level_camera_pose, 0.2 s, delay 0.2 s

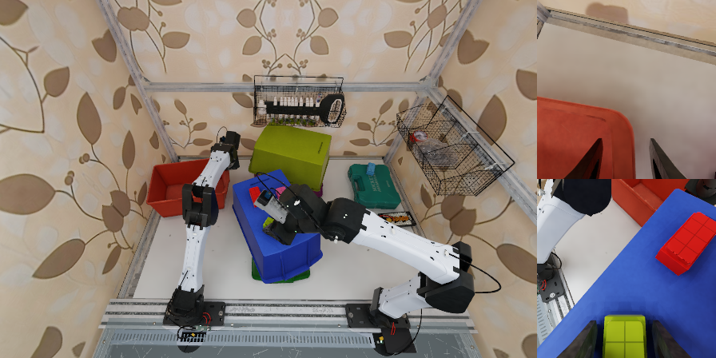R 0 595 329, -61 71 34, 48 -1 88, 49. L -213 778 740, -30 81 50, 94 14 32, 42. Camera 888, -1 76 65, 100 1 0
R500649332439571534548499588049 L447694435470581550594514532042

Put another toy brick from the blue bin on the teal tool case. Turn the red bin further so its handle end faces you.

R500649332439571534548499588000 L447694435470581551594514532000
